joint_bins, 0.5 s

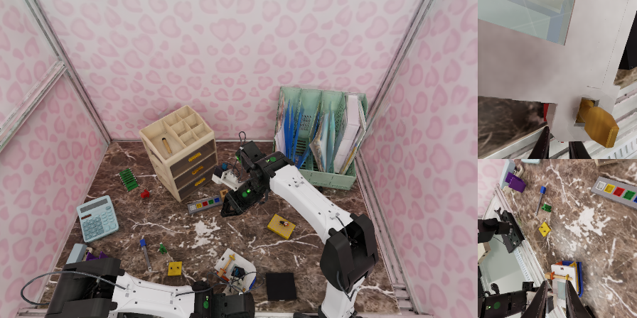R joints 34 103 96 -68 -36 -7, 267 -9 215, -15 61 -78, 67 -52 -53, 22. L joints -86 98 49 -20 -6 -68, 39 -44 24, 13 -35 -93, -32 -90 30, 21. Camera -103 -57 912, 63 2 -77, 1 -100 -1

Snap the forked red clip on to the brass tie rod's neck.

128 128 128 128 128 128 58 124 100 133 96 127 124 58
